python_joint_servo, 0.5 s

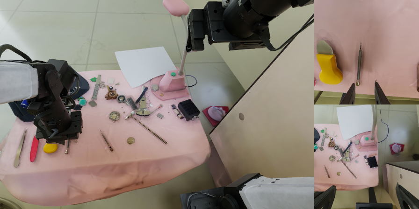R joints 16 78 100 -84 8 14, 277 -173 318, 48 0 -88, 2 -100 1, 92. L joints -13 94 53 -53 0 -17, 240 176 35, -5 1 -100, 8 -100 -2, 27. Camera -1 12 531, 55 -18 -81, -17 -98 10
right.servo_j([0.282, 1.364, 1.740, -1.471, 0.141, 0.240])
right.gripper.move(0.092)
left.servo_j([-0.227, 1.635, 0.924, -0.924, 0.007, -0.299])
left.gripper.move(0.027)

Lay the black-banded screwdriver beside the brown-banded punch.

left.servo_j([-0.494, 1.667, 1.049, -0.966, 0.008, -0.790])
left.gripper.move(0.028)
